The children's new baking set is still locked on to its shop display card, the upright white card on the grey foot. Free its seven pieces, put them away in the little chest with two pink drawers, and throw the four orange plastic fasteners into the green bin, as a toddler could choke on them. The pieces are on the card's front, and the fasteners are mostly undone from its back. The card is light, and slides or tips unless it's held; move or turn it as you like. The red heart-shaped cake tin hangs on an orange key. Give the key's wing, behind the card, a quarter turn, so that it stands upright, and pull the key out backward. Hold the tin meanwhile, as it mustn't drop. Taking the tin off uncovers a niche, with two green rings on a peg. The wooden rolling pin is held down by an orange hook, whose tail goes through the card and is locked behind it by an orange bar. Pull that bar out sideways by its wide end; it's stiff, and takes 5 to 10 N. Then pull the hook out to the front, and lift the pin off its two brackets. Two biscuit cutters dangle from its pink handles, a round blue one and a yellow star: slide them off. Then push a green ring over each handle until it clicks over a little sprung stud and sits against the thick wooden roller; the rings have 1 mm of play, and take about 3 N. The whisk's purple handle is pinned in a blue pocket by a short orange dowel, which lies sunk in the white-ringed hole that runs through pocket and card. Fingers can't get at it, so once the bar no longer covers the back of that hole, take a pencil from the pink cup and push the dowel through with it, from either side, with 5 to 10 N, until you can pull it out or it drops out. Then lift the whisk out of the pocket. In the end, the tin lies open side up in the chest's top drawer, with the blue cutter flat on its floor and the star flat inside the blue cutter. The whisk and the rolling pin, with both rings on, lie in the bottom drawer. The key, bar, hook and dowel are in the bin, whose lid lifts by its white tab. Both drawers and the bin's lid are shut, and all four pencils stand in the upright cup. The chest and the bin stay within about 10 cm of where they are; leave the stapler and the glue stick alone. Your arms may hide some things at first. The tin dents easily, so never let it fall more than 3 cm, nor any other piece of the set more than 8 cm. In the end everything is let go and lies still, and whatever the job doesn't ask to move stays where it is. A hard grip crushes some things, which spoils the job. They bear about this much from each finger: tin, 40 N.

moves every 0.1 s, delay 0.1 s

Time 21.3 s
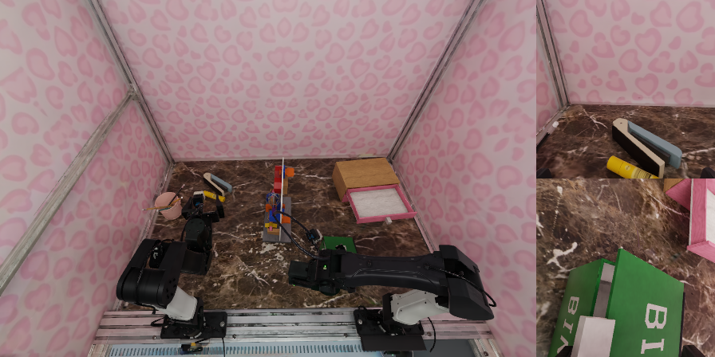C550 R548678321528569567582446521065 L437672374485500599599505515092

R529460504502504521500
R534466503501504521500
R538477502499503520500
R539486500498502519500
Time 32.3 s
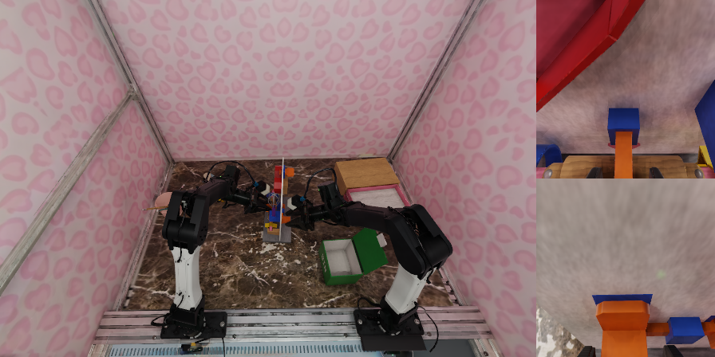C550 R512688357411545506508502600043 L498690373590543493493498400030

hold
R500500499500500499471 L500499500500500500470
R500500499500500499471 L500500500500500500470
R501500499500500499485 L500500500500500500488
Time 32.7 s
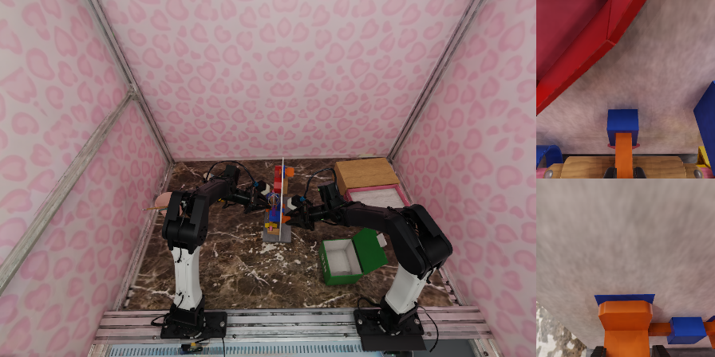C550 R512688357411545506508502600027 L498690373590543493493498400011

R501500500500500499489 L500500500500500500491
R501500500500500499489 L500500500500500500491
R501500500500500499489 L500500500500500500491
R500501495499499500490 L499499503501500500491
R499502491497498500490 L498499505502499500491
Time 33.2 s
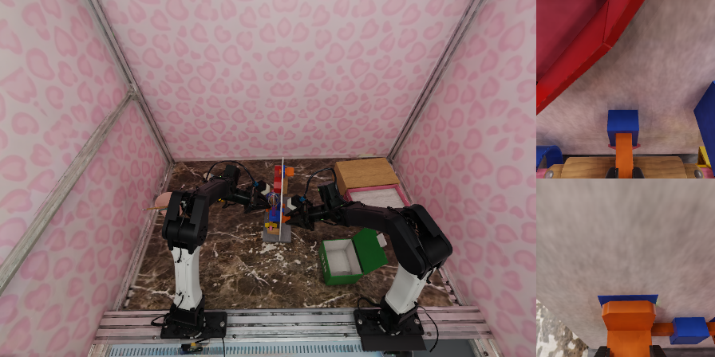C550 R512688357411545506508502600025 L498690373590543493493499400010

R499502489497497500490 L498499507503499500491
R499502486496497500490 L498498508504499500491
R498503483495496501490 L497498509504499501491
R498503480494496501490 L497498510505498501491
R497503477493495501490 L497498511505498501491
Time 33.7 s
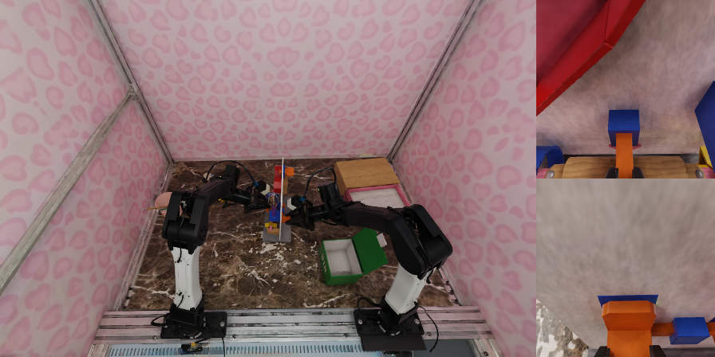C550 R512688357411545506508502600025 L498690374590543493493499400010

R497504477493495501490 L498498511505498501491
R497504477493495501490 L498498511505499501491
R498503477493495501490 L498498511506499501491
R498504477493495501490 L498498511506499501491
R497504477493495501490 L498498511505498501491
R497503479493495501490 L498498511505498501491
R498503482494495501490 L498498511505499501491
R498503483494495501490 L498498510505499501491
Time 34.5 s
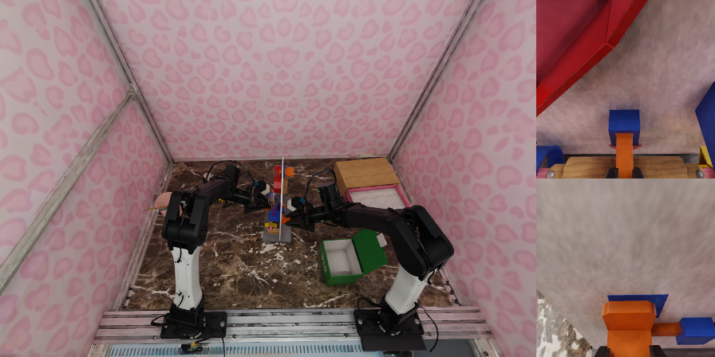C550 R512688356411545506507502600025 L498690374590543494493499400010

R498503483494495501490 L498498510505499501491
R498503484494495501490 L498498510505499500491
R498503484494495501490 L498498510505499500491
R497503476494495501490 L498498510505499500491
R497503467494495501490 L498498510505499500491
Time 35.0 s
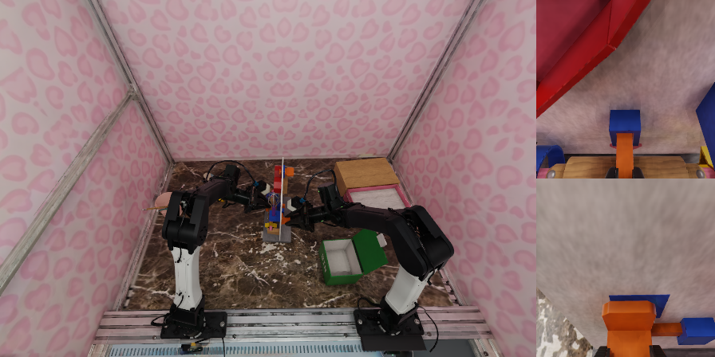C550 R512688355411545506507502600025 L498690374590544494493499400010

R497503465494495501490 L498498510505499500491
R497503469494496501490 L498498509505499500491
R498503476494497501490 L498498509504499500491
R498503478494497500490 L498498508504499500491
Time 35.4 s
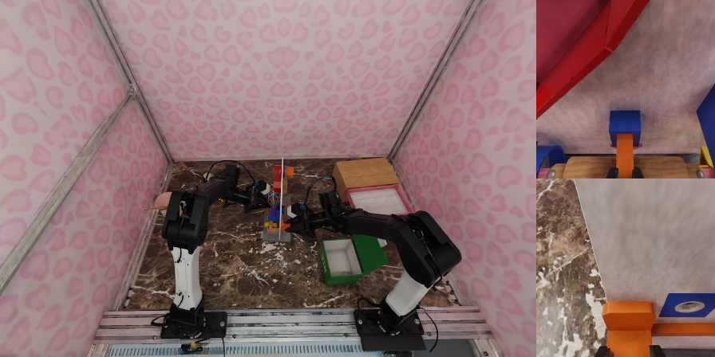C550 R511688349411545504506502600025 L498690374590544494493500400010

R499502483496498500490 L499498505503499499491
R500502489498500500490 L500499500500500499491
R502495504504504501490 L504500489495502498491
R502486515509507502490 L507501481492504497491
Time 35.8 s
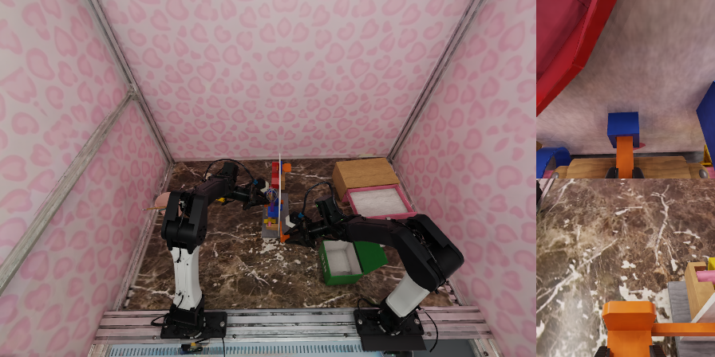C550 R511692339412548495501512599025 L496689378589546499496506400010

R501482519511507503490 L507501481492504497491
R500483519512507503490 L507501480491504497491
R500485517512507503490 L508501479491504497491
R500487516511507503490 L508501479491504497491
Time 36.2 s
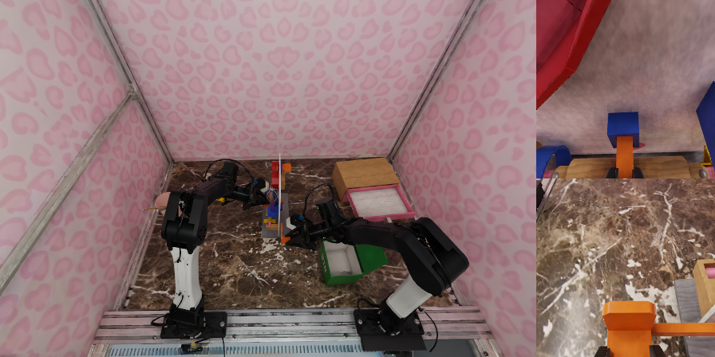C550 R511692337412548496502512599025 L496689378589546499496506400010

R500485519511507503490 L507501479491504497491
R499484523511507503490 L506501479491504497491
R499484525511506503490 L506501479491504497491
R499485524511506503490 L506501480491504497491
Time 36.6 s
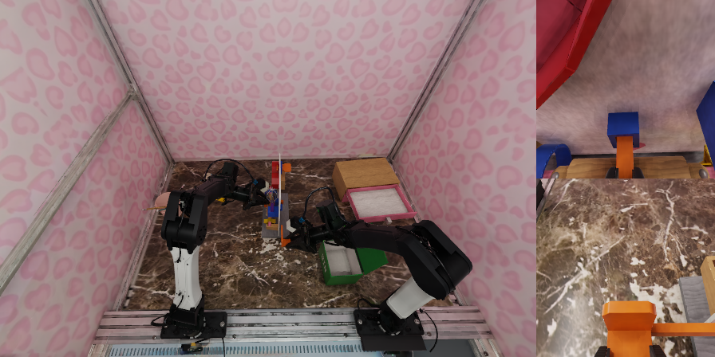C550 R511692336413549497503511599025 L496689378589546499496506400010

R499485523511505503490 L506501481491504497491
R500485522510505503490 L505501482492503497491
R499487517508504503490 L504501486493502497491
R499489513506502503490 L502501490495501498491
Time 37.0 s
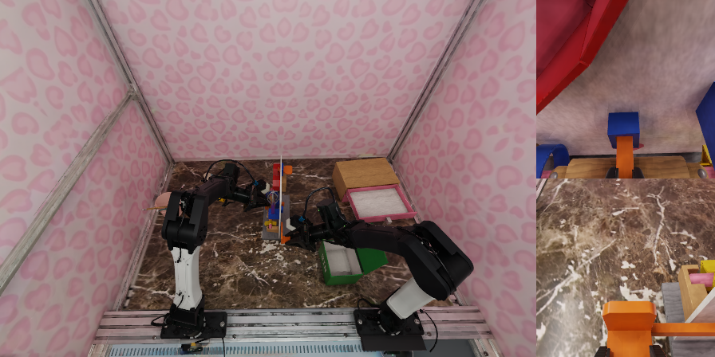C550 R511690338412548502506506600025 L498689375590544495494502400010

R499493509503501502490 L501500496497500499491
R499496504
hold
R500502498
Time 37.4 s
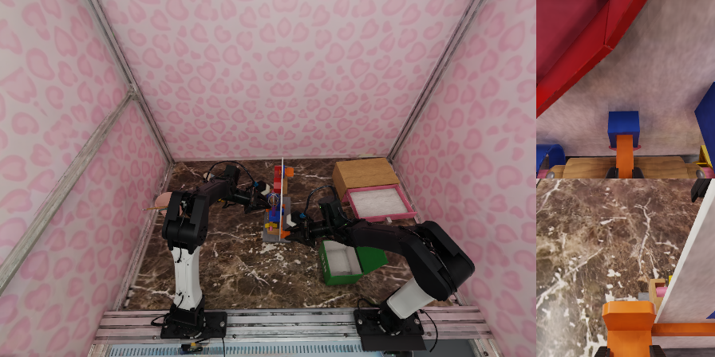C550 R511688341411546506508501600025 L498690373590543493493499400010

R500501498
hold
R500501499
R500501499
hold
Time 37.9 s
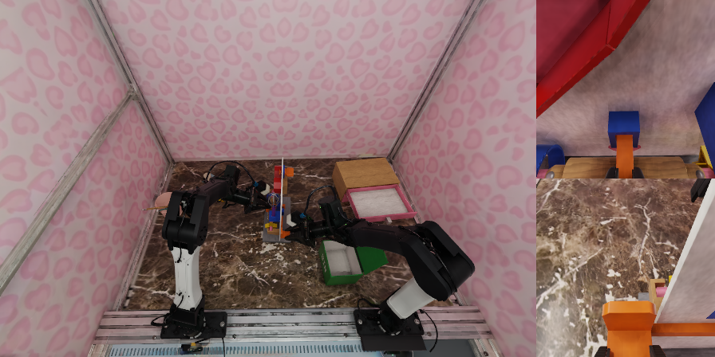C550 R511688341411546506508501600025 L498690373590543493493499400010

R500501499
hold
hold
hold
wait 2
